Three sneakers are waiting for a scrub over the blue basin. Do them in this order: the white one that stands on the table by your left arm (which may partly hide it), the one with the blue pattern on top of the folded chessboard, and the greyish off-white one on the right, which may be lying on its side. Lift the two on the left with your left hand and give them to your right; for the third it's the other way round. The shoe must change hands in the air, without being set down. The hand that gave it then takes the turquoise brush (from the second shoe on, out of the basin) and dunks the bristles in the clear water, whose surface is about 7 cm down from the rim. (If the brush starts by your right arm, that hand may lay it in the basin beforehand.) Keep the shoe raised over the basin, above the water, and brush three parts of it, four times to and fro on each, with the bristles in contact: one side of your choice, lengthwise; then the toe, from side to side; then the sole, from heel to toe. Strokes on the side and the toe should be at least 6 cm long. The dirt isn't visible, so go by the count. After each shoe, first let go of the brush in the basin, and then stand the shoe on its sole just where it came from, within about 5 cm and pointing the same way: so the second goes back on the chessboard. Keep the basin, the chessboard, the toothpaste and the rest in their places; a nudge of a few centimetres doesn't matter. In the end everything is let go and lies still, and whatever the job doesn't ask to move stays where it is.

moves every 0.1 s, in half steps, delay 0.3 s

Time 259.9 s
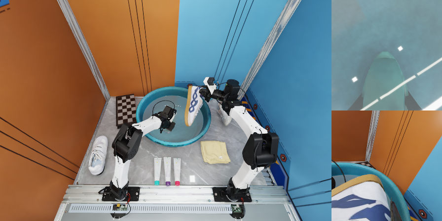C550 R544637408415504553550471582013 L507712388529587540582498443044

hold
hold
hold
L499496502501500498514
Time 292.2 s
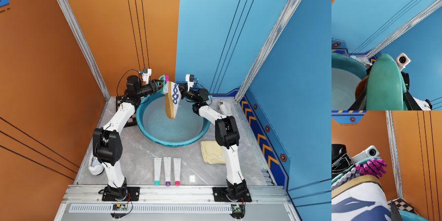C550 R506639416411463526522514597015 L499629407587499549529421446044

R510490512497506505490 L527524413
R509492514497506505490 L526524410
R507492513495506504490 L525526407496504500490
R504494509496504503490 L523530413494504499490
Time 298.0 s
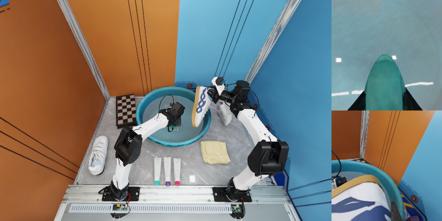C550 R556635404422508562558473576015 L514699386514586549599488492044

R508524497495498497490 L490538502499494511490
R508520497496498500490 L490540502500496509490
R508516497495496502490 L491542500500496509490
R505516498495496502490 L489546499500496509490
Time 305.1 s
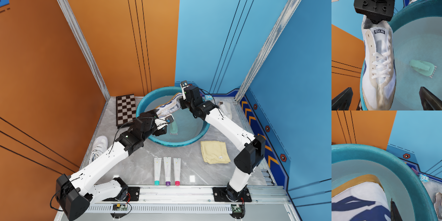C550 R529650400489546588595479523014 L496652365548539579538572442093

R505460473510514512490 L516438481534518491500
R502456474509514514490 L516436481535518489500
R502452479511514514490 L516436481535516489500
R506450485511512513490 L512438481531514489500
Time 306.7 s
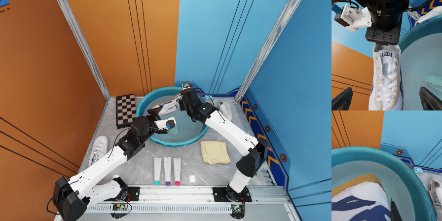C550 R529645394497543590598484511014 L500642363559517579534583456093

R496508503 L499508502
R496508503 L499506502
R498508504 L499506502
R496508503 L499506502
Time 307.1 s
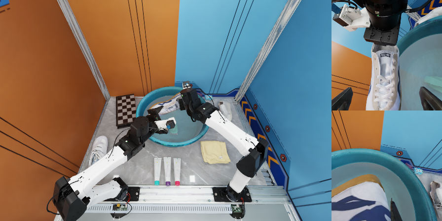C550 R529645394497543590598484511014 L500642363559517579534583456093

R496510503 L499506502
R496510503 L499504502
R498512504 L499504502
R498514504
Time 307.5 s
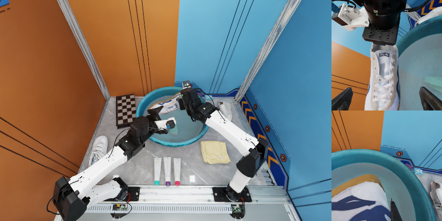C550 R529644394497542591598484511014 L500642363559518579534583456093

R497514501
R497510501
R500506500
R503504499
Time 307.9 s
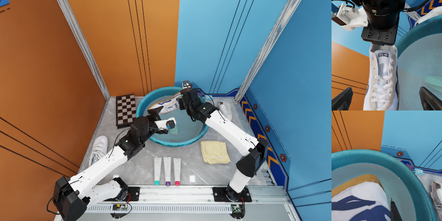C550 R529645394496543590598485511014 L500643363559518579534583456093

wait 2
L497506514499502502500
L497510528501506503500
L498514544501508503500
L500510552504510500500
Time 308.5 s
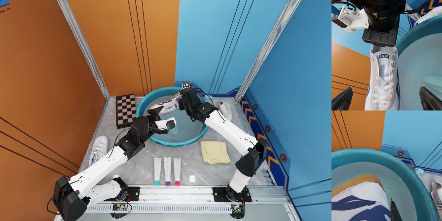C550 R529645394496543590598484511014 L500643363559518579534583456093

L507500551508512497500
L511488548512512495500
L510474532513510493500
L509474531512508495500
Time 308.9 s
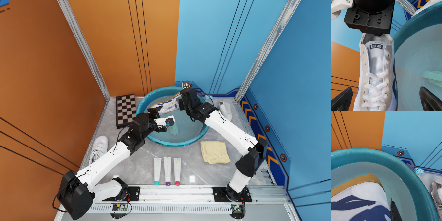C550 R529645394496543590598484511014 L499652371559525577530582451093

R494498499 L508478529509506496500
R494498499 L508480529509504496500
R496498500 L508480524509504496500
R496498500 L505480521507504495500
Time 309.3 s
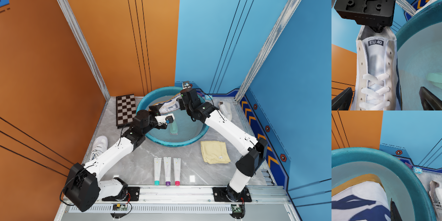C550 R530646394498544590598483511014 L500652376561523576529583452093

R496498500 L505480521506504497500
R496498500 L505482521506504497500
L504480518506502497500
L503478511506502497500
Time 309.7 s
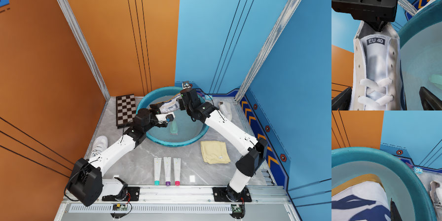C550 R529646394497544590598483511014 L500654380561522576529583452093

L503474508506502497500
L503474506506502497500
L503474506506502497500
L503474504506502497500
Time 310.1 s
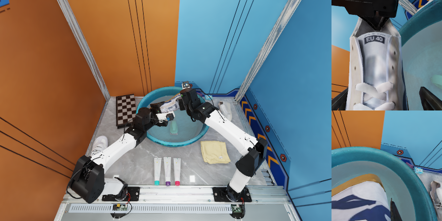C550 R529646394497544590598483512013 L501654381561522576529583452093

L503474499506502497500
L501480498506502497460
R503502499 L501484498505502498460
R504502500 L503492495503504499460
R506500501 L506502492501506503460
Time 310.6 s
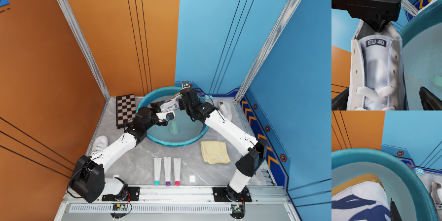C550 R528645394496543590598485511013 L500652382561520577531583454081

R504502500 L507502490501506503460
R504502502 L507502490501506503460
L506502492
L504502493
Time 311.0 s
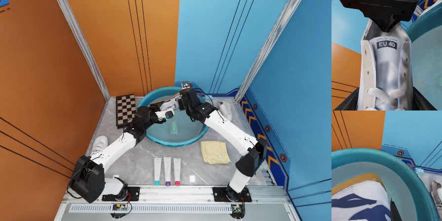C550 R528645394497543590598484511013 L500651383561518577532583455067

L504502493
L504502493
L504502493
L504502493
L504502493
L504502493
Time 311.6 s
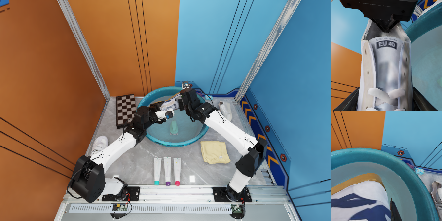C550 R528645394496543590598485512013 L500650383561518577532584455067

L505502494
L505502496
L505502496
L505502496
L505502496
R503500499501502498532 L505502496
R503500499501502498533 L505502496
R503500499501502498526 L505500498
R496500498 L508498497
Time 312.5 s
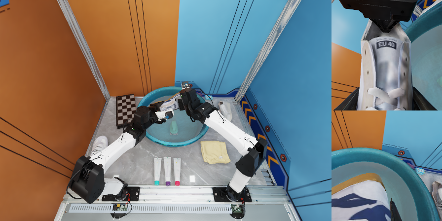C550 R528646394496544590598484512018 L499651382561519577531584455067

R495498497 L508496497
R495498497 L506496497
R495498497 L506496497
R498486474 L505496498
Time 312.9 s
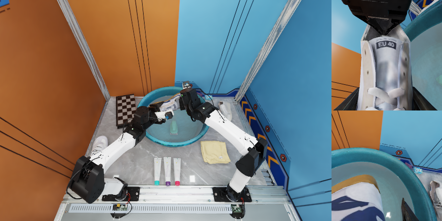C550 R530646394498543590598484510044 L499651382561519577530584455067

R501474451 L505496498
R510462429 L499494502497500496490
R524452414498500504500 L487492507497494494490
R543450412496504503500 L470492518497486494490
R566474433490510502500 L434486536490472488490
R584500451483512498500 L403482553485458485490
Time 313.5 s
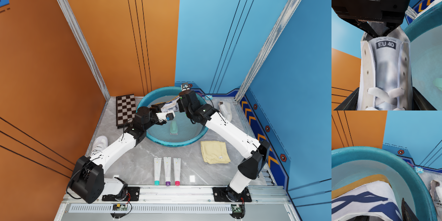C550 R528642386495543590598484513044 L503651379566520572527583452067

R601538475474514493500 L379468564482448477490
R604578491464514486500 L360442574489438469490
R574590496464510483500 L386424563501446471490
R567594496464506483500 L388406559507446470490
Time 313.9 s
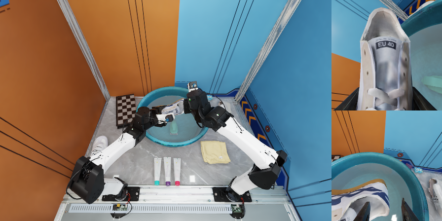C550 R535631378492539592599493511044 L499658379565529570527577442067

R547578493469502486500 L410398552514454473490
R561582495466502487500 L392392561513448471490
R554566492471502487500 L404396554516452474490
R566572494468504488500 L391398558512448472490
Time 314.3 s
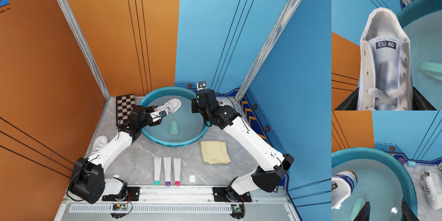C550 R544637380497547588599493507044 L490661383558535574538569438067

R573580495463504488500 L379400559509444469490
R563576492466502487500 L388404555514448473490
R570580496464502486500 L380406557512446472490
R570588496462500487500 L378412558510444472490
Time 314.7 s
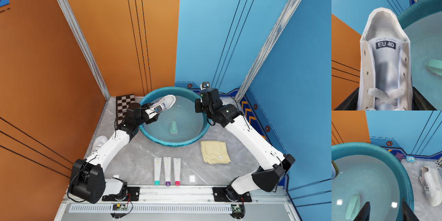C550 R550641383498552586600495505044 L482658386553536577548562438067

R556582491465500489500 L389412553513448475490
R565590496463502490500 L383416556511446474490
R566596498458500490500 L378426558508444472490
R577604504455502490500 L360436565504438471490
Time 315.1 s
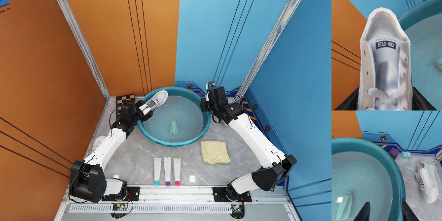C550 R560645386501556583600496502044 L472656390545536582560555442067

R562598498458502490500 L378438558507446477490
R557602498457500491500 L379446555507446477490
R553598494458498494500 L383446552509446478490
R564604499455500495500 L370450559508442475490
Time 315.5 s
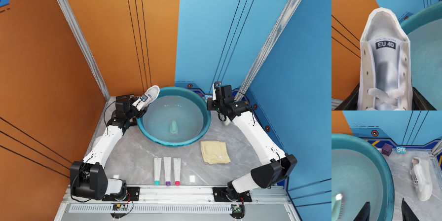C550 R570650390504562578600496498044 L463655394538537585572546448067

R580610503454504494500 L360454562508438475490
R573606502453502496500 L360456561507438477490
R570598500454500497506 L360464558507436477490
R569590502455500499506 L360470558509434478490
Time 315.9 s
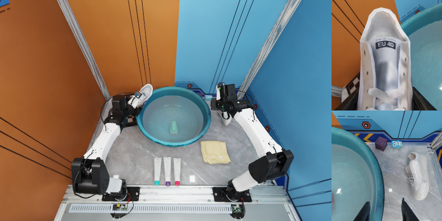C550 R578658393505568573600496496044 L454657398532541586581536453067

R566588498457500500500 L361474554511434479490
R567594496456502502512 L362482557510434480490
R566600494453502503512 L362484557513432480490
R563596492455502504506 L365480556515434483490
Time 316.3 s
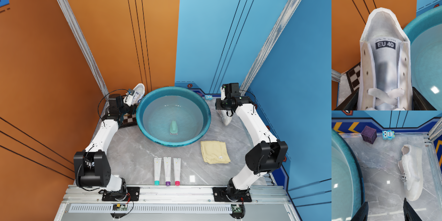C550 R589666399507575565600496494050 L444664403523546586590523464067

R565598493455502504512 L370484556517432484490
R565600488453502505512 L371488557519430485490
R559596486454502506507 L376484557520432488490
R556598484453504507515 L386494556520430488490
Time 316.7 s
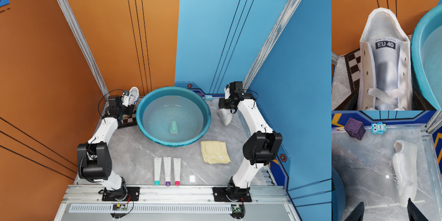C550 R598674404509581558599496491066 L436674406514553583596512476067

R552602477452504509515 L394502553520428488490
R548598477454504510508 L404498551521428490490
R535590467457502509509 L415502546522434493490
R524580458460500508509 L430498540524440497490
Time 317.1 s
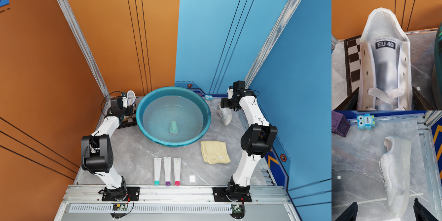C550 R608682410509586550599496488086 L432685410505559581600503492067

R512566455464500508506 L434492536525446499490
R509558457467498508500 L432490530526450502490
R510558458469500509500 L427488528523452503490
R510558455469500509500 L424478526524454506490
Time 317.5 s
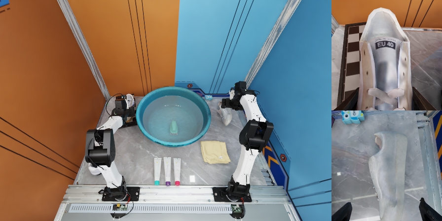C550 R612688412509589545599497486095 L432694413498561579600498504067

R509558453467500508500 L421472527524456506490
R507554452469500507500 L422470525526458507490
R506552454469500507500 L420472524525460508490
R504552453469500507500 L421476522525462508490
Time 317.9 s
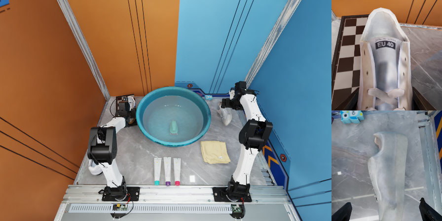C550 R613689412508589544599498486095 L433699413495562578600496509067

R504550453469500507500 L423478523523462507490
R503546454472500506500 L423478523523462507490
R501534460478500504500 L421480522520462508490
R497516467483498502500 L420476519520462508490
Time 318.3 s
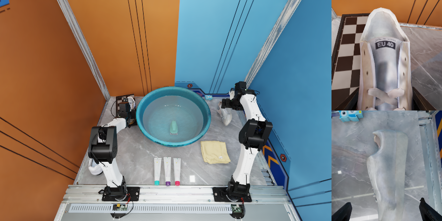C550 R613691411508591541599498486095 L433701414495561579599496510067

R494508477487498503500 L421474518519462507490
R495506484492498503500 L419474517519462507490
R497502492 L419472517519462507490
L419472517519462507490
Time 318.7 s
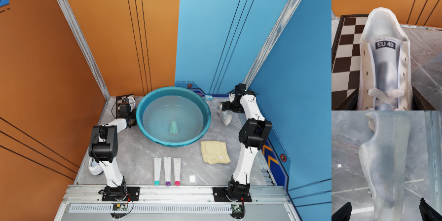C550 R614695407506594533599498486095 L433702414495560580599496509067

L426472516518464509490
L428472512515466510490
L430472509513468514490
L442474504510474512490
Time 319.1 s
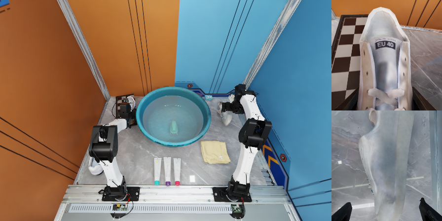C550 R613695406505595531599499487095 L433702415495558581599493511067

L473474504508486511490
L500482504503496506490
L508486502
L508490502
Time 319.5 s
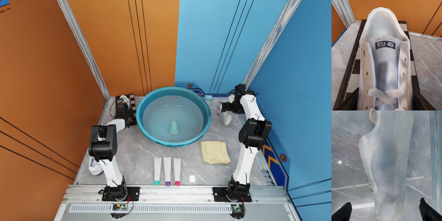C550 R613695406505595531599499487095 L422700416481554582597497525067

L510490503
L510490503
L505490503
L502492501
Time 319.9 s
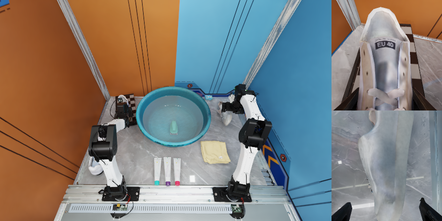C550 R613695406505595531599499487095 L422700416478553582596498527067

L500494500
hold
hold
L501496498
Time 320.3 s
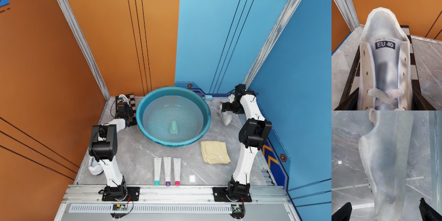C550 R613695406505595531599499487095 L423699417479553582596498526067

L503494499
L502494501
L502492501
L502492501
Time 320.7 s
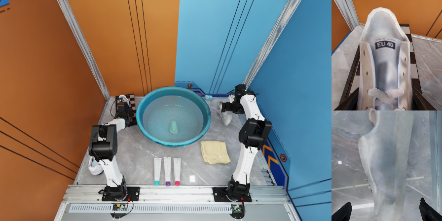C550 R613695406505595531599499487095 L423699417479554582597498526067

L502492501
L502494501
L502494501
hold
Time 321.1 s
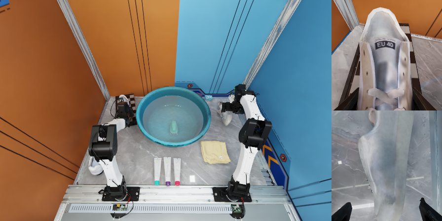C550 R613695406505595531599499487095 L423699417479554582597498526067

hold
hold
hold
L500512500
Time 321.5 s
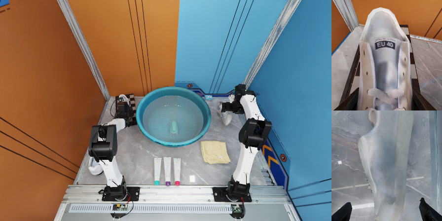C550 R613695406505595531599499487095 L423698417480553582597498525067

L499522502498502499490
L499538502497504501490
L501554503496506500490
L503552504496506500490
L500556500493504501490
L497558496491502500490
L497556494491500500490
L497556494491500500530
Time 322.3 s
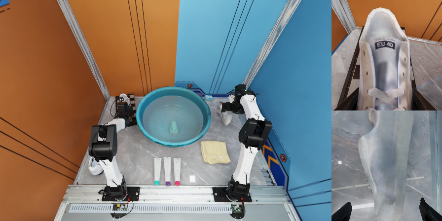C550 R613695406505595531599499487095 L424698418482552584597498522067

L496554495491498500530
L496552491491498500526
L496560482485498499500
L496562478480498499500
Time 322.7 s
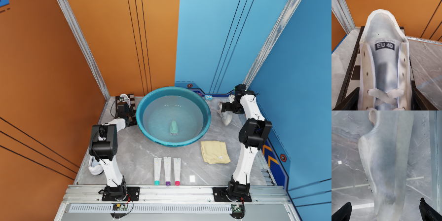C550 R613695406505595531599499487095 L424697420482549586598497522095

L497550480483498498500
L497530485488500498500
L497518487491500500500
L502496483494500499500
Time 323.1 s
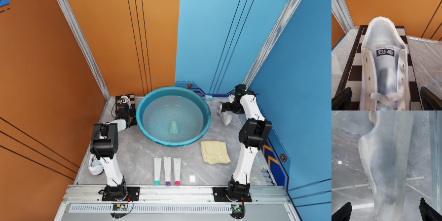C550 R613695406505595531599499487095 L424702419482551584598498522095

L507474479
L509444469
L511416461
L514368460
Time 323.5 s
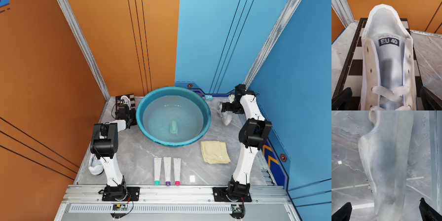C550 R613695406505595531599499487095 L424705417482555582597498522095

L518340457506500501500
L516346470
L511356483
L509408491
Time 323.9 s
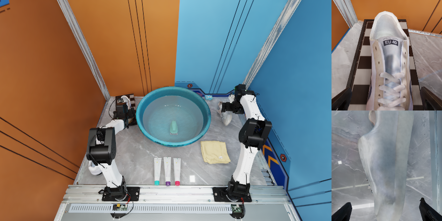C550 R613695406505595531599499487095 L424693410482556581597499522095

L508454488
L508480488
L510476494
L509468500507500499500
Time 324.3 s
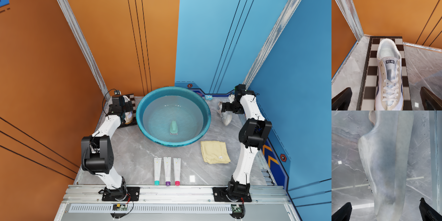C550 R613695406505595531599499487095 L424678409482555581597499523095

L508464502509500500500
L505464503509500500500
L504464502509500500500
L501470503507498499500
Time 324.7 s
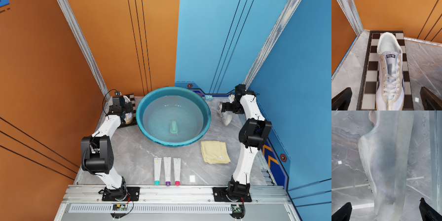C550 R613695406505595531599499487095 L425679408482558580597499523095

L501482503
hold
L500506500
L501508498
